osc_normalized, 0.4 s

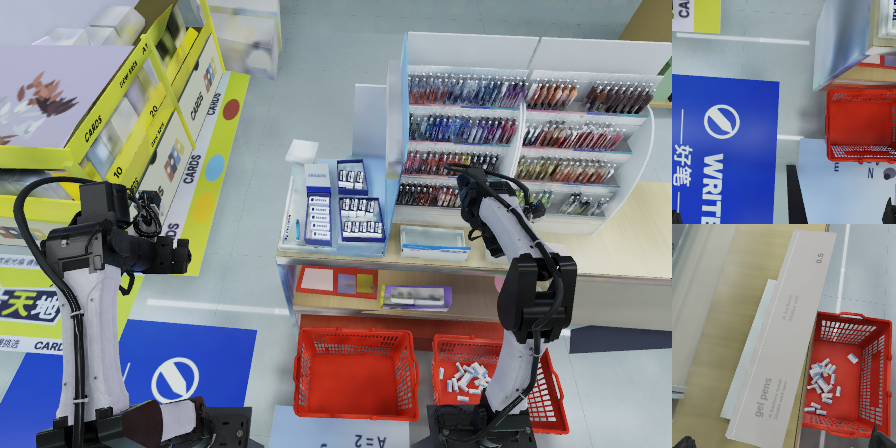R 413 -417 143, 8 -68 -72, -99 -10 -2, 78. L 277 350 298, 44 -1 -90, -2 -100 0, 92. Camera -94 16 955, 56 -1 -83, -1 -100 0

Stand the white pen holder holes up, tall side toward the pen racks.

[0.047, -0.036, -0.073, -0.051, -0.028, -0.172, -0.69, 0.000, 0.000, 0.000, 0.000, 0.000, 0.000, -1.00]
